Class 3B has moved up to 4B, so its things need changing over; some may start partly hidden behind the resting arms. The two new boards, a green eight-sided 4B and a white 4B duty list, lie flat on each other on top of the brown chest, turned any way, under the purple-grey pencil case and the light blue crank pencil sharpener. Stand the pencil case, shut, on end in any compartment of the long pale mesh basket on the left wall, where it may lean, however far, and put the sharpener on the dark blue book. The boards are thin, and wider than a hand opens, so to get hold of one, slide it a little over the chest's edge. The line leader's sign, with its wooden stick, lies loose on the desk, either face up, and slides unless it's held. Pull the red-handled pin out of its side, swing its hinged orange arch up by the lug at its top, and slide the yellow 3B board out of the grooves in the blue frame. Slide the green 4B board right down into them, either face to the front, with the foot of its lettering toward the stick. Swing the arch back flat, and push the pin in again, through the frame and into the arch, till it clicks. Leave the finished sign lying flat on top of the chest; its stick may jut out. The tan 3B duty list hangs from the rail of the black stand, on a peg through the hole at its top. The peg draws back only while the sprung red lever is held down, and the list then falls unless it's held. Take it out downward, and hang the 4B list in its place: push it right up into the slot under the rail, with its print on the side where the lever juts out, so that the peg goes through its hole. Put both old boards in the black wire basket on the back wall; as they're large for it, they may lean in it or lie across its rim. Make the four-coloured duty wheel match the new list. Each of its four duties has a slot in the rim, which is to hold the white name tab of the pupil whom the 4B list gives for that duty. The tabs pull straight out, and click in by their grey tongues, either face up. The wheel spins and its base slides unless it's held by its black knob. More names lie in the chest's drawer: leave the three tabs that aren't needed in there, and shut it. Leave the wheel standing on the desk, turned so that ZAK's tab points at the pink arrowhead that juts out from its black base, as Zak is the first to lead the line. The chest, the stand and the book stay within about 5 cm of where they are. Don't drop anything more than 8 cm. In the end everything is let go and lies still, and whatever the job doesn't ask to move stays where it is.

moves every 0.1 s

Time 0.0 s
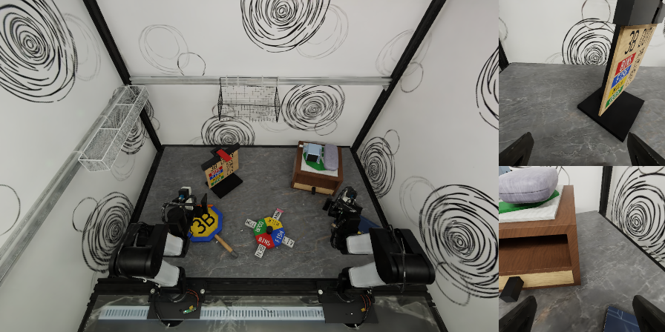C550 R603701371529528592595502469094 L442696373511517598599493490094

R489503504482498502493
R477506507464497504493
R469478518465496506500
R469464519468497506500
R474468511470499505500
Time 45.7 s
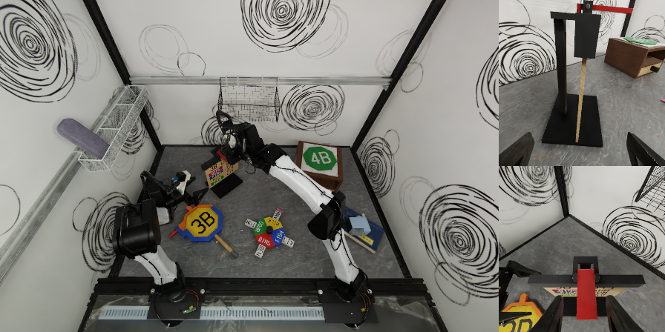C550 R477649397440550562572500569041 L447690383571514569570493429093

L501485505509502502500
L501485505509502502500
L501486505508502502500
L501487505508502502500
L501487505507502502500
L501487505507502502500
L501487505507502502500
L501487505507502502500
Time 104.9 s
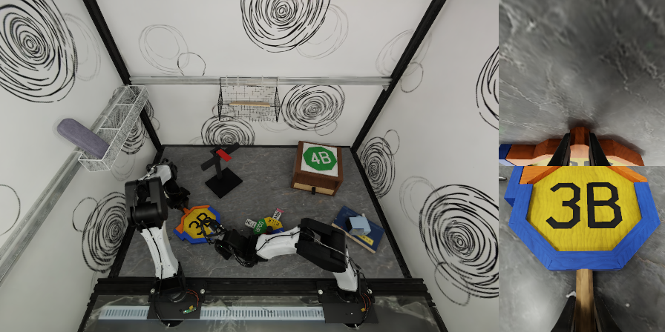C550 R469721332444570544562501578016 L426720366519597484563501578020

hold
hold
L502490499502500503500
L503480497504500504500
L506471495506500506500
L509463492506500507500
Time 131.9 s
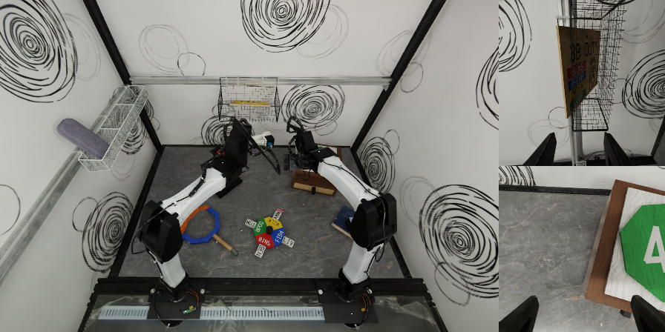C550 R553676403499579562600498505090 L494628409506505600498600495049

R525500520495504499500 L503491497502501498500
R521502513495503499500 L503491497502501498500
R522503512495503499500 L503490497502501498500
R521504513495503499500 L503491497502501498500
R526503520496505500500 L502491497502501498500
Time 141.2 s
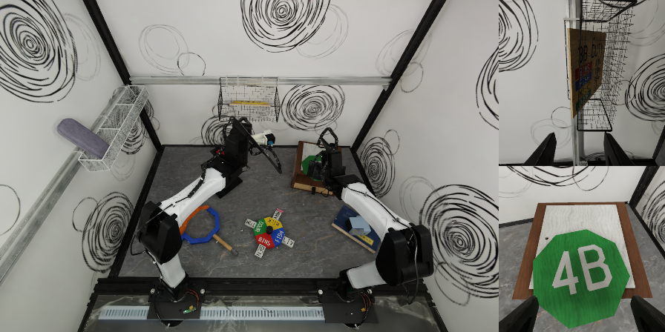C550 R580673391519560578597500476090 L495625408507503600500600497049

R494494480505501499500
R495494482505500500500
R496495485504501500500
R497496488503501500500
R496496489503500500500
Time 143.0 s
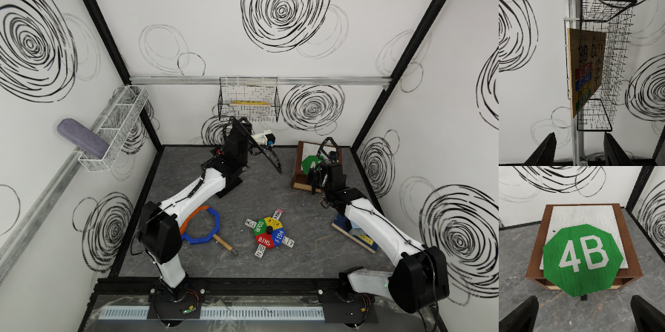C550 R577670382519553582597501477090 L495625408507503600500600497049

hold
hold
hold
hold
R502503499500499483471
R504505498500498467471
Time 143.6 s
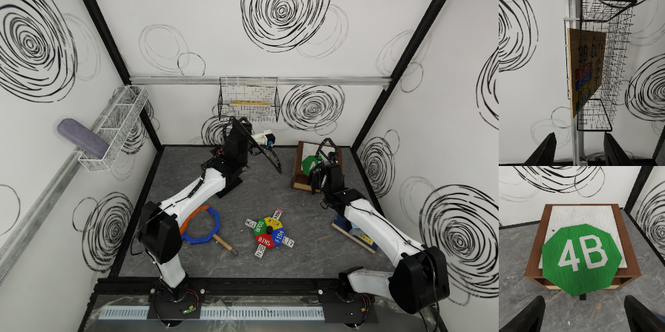C550 R577671381522552582597495477070 L495625408507503600500600497049

R502508498500497457484
R502508500500497453500
R502508502500497453500
R501506502500497453500
R500504502500498453500
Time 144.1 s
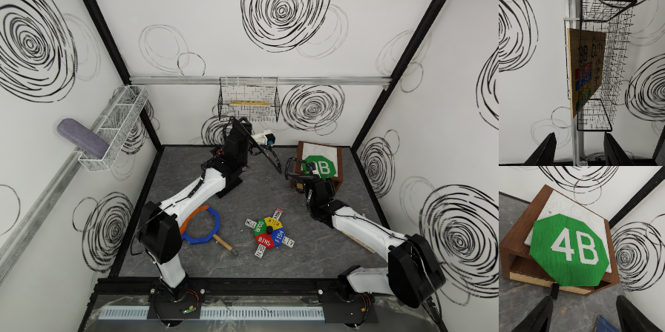C550 R575677379539537584582445486062 L495625408507503600500600497049

R498501503500498454500
R496501503499498454500
R495500503499498455500
R495498501499499455500
R496496499499500455500
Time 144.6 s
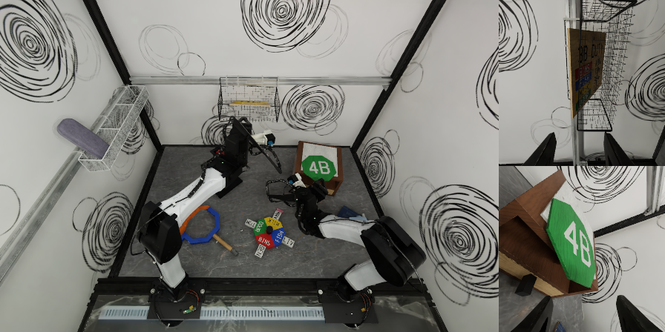C550 R572683379548515586539408495062 L495625408507503600500600497049

R498505500497500459500
R501515501494500462500
R505510508496501474500
R508500514499500484500
R510490520503500493500
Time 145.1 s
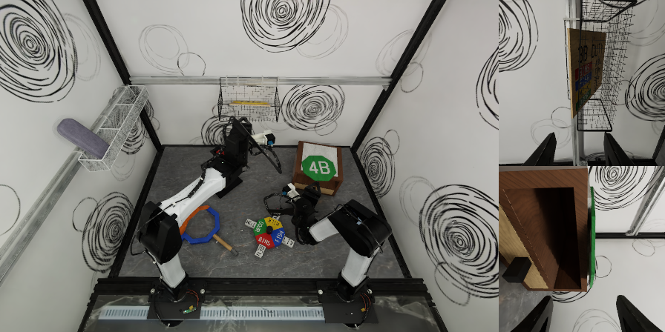C550 R574689379552503586503400502062 L495625408507503600500600497049

R511491524503499496500
R507496527501498497500
R504499528500496498500
R504501529500496498500
R505503529499496498500
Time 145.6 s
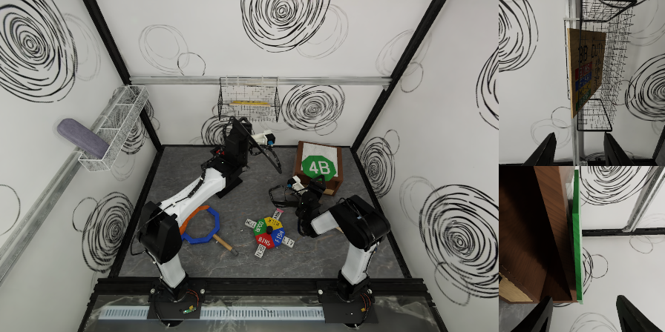C550 R579686387554500584502400499062 L495625408507503600500600497049

R501505522498496498500
R498504515498495498500
R495505511498495498500
R496506509498496498500
R497506509498497498500
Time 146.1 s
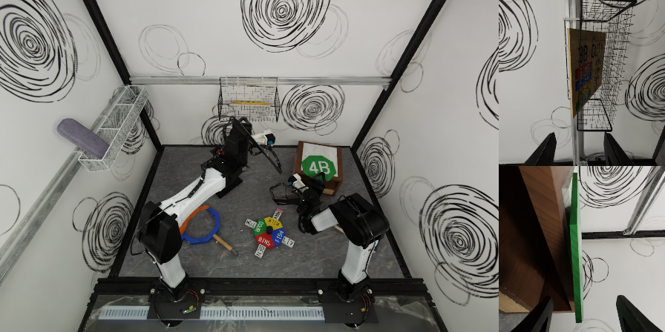C550 R580686389553500585502400498062 L495625408507503600500600497049

R497506508498497498500
R497505508498497498500
R498505508498498498500
R498505508498498498500
R498505508498498498500
R498505508498498498500
R498505508498498498500
R498505508498498498500
R498504507498498498500
R498502505
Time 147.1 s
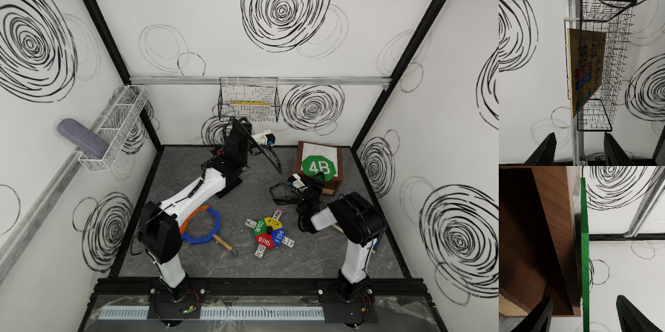C550 R580687391552500586501400500062 L495625408507503600500600497049

R498501502
R499501501
R499502501
R499502501
R499502501
R500502501
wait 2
R500501501499500499460 L504509495490504487500
R500501501499500499460 L507517491479508474500
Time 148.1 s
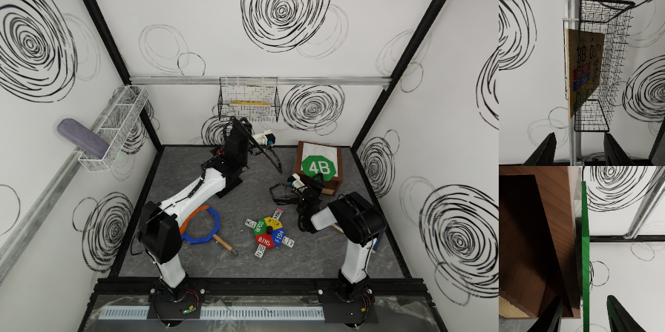C550 R579687391551500586501400500033 L496627408509507599505600493049

R500501501499500500460 L509517487473511467500
R500501501500500500478 L509507483473511463500
R500501500500500500492 L506505481472509463500
L504505479471508463500
R498491496498500499500 L504503477470507463500
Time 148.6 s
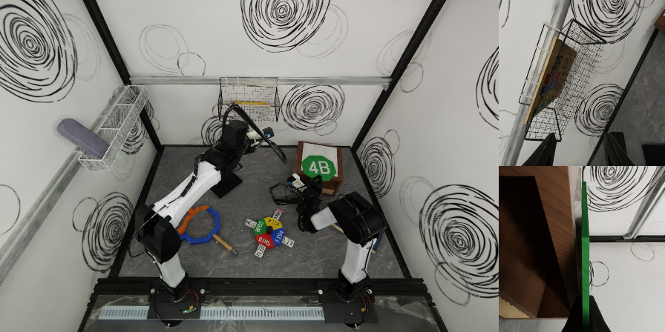C550 R579687391551500586500400500004 L499632404527530591541582461049

R495481491497500498500 L503502475470506463500
R491467488499497500498 L504502474469505464500
R489456485502495502498 L504502473468504465500
R473457488506479505498 L505500473467504466500
R460466492506464506498 L506500473467503467500
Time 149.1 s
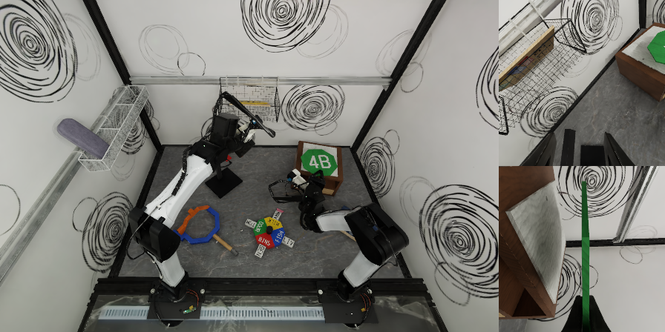C550 R575673388543498590502400497004 L500633398546545577567540437049

R455477493506455508498 L507503474465503468500
R454481493506452510497 L508507475463503469500
R458480490507452512497 L509508476462503470500
R460478487507452513498 L509507476462502471500
R460476482506452514498 L509503475461502472500
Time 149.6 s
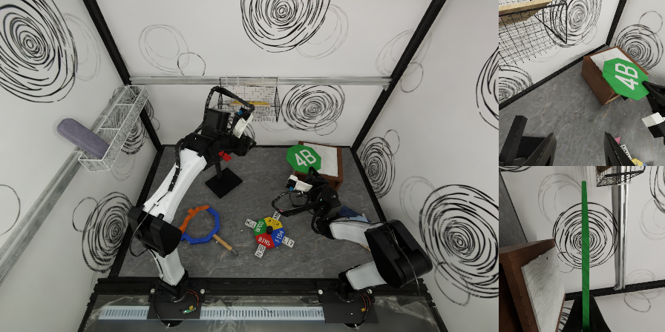C550 R563667387492494599515401495004 L501634392564552556572486432049

R460474477505451514497 L509500475461502472500
R462474472503452513498 L509499476461502473500
R464475468501452511498 L509499475460503474500
R462473466500453509498 L509498476459503475500
R460469465499453508498 L509497477459504476500
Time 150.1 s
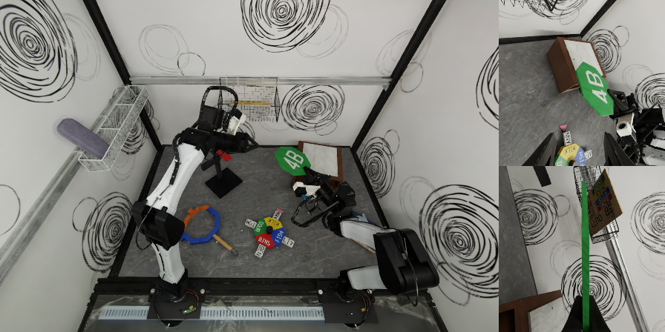C550 R554660381444488582529404506004 L504636387580550533560436451049

R462462471501457507498 L509497477458504478500
R466459476501461507498 L509497478458504479500
R477472483500473505498 L510497478457505480500
R486486487499483503498 L509496478456505481500
R493495490498491502498 L508497481458505484500
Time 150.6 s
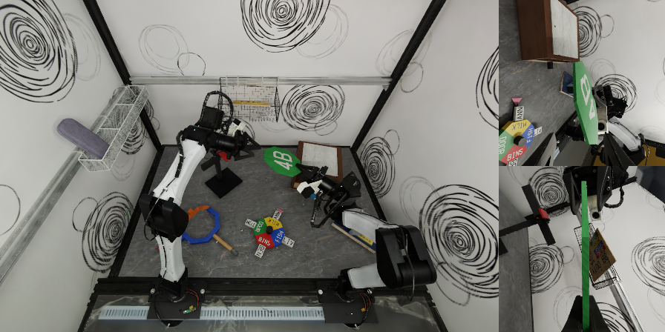C550 R544650376419483556530406516004 L507637382591541508542410490049

R497495494499496502498 L508499483461505486500
R499495497 L505497486472504490500
R500494498 L502495488482503493500
R501494499 L499493490490503495500
R501494499 L498494492494502497500
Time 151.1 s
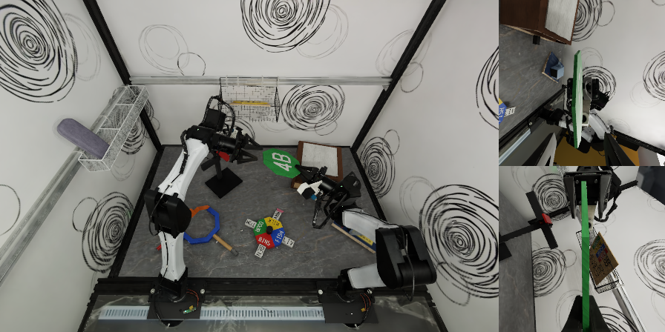C550 R543650375418484554530406517004 L510638380594534497534407514049

R501494499 L498496493496502497500
R501494499 L498496494497502498500
R501494499 L498497494497502498500
R501495499 L498496494497502498500
R501495499 L498496495497502498500
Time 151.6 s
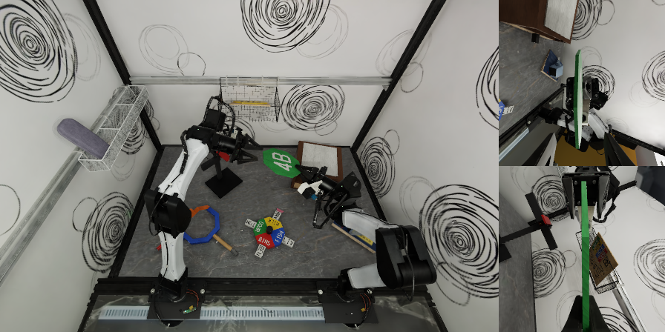C550 R543650375418483554531407518004 L510638380594533496533407515049

R501496500 L497496495498502498500
R501497500 L497496495498501498500
R501497500 L497496495498501498500
R501497500 L498497495498502498500
R501497500 L498495494
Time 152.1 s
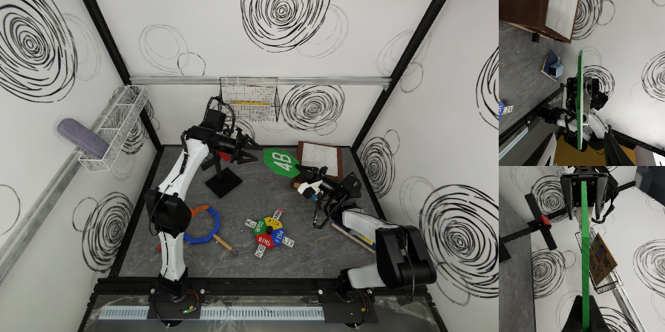C550 R543650375418483554531407518004 L510638380594533496533407516049

R501497500 L498495494
R501497500 L497495494
R501497500 L497495494
R501497500 L498495494
R501498500 L498495494
R500498500 L498495494
R500498500 L498495494
R500498500 L497495494
R500498500 L498496495
R501498500 L498496496
R500498500 L499496497
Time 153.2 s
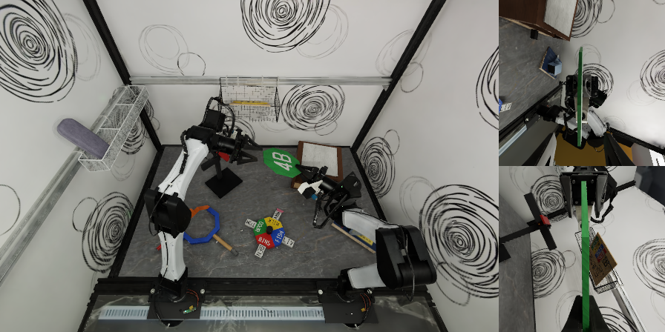C550 R544649375418483554532407518004 L509638379595532495532407517049

L499496497
L499496498
L499496498
L508498499
L515500500502500499500
L516500500
L518503499
L516500498
L514500499
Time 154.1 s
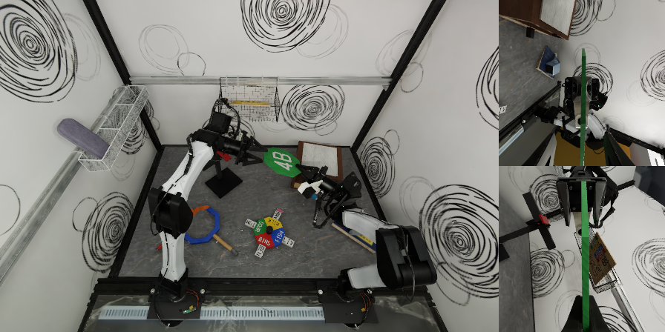C550 R544649375418482555532407517004 L515641379595530493531407518049

L510498498503498501500
L508496498503498501500
L507495497503498501500
L508496497
L509497496
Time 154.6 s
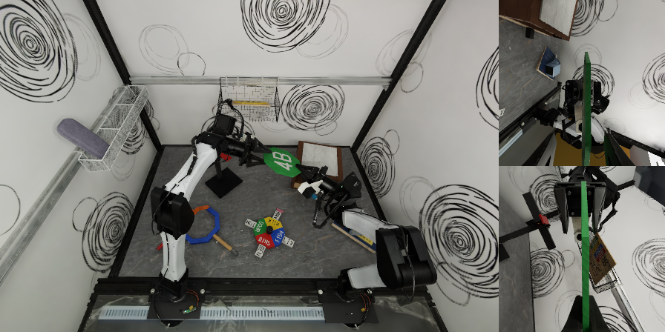C550 R544649375418482555532407517004 L518642379595531493532407519049

L509496496
L506495496
L503492497503499500500
L501491497503499500500
L500491497503499500500
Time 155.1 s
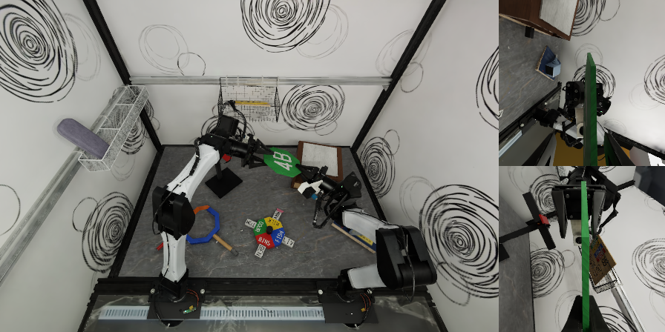C550 R544649375418482555532407517004 L520644379595531493532407519049

L500491497503499500500
L500491497503499500500
L500491497503499500500
L500491497503499500500
L500491497503499500500
L500492497503499500500
L500494498
L501497499
hold
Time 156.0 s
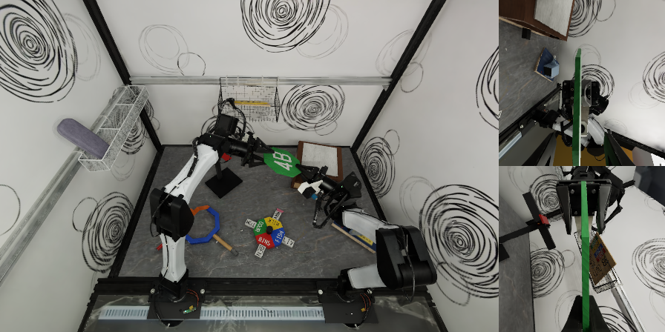C550 R544649375418482555532407517004 L520641378595531495531407517049

L501502501
L500502501
L500502501
L500502501
L500502501
L500502501
L500502501
L500502501
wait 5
L500501500500500500460
L500502500500500500460
L500502500500500500469
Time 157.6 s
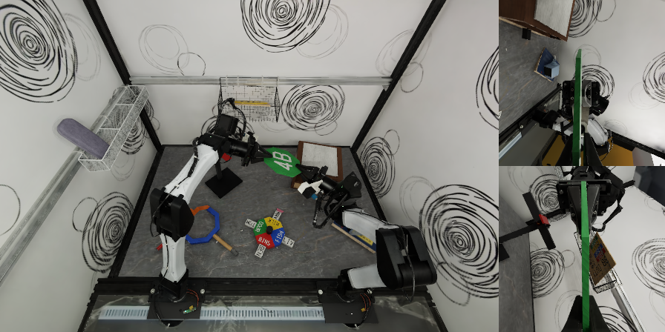C550 R544649375418482555532407517004 L520641378595531495532407517007

L500502500500500501490
hold
hold
hold
hold
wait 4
